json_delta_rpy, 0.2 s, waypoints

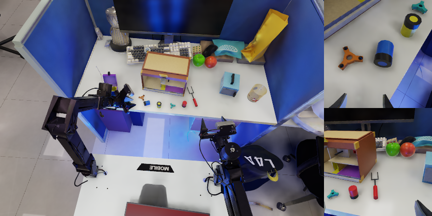R 242 -253 164, 97 23 -5, 23 -97 -6, 88. L 380 157 46, 39 -69 -61, -83 -55 9, 38. Camera -118 -21 908, 48 1 -88, 6 -100 2

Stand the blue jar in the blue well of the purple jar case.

{"right": {"position": {"x": 0.0, "y": 0.0, "z": 0.1}}, "left": {"position": {"x": -4.9, "y": -21.8, "z": -4.8}, "rotation": {"roll": -4.1, "pitch": -8.4, "yaw": -10.5}}}
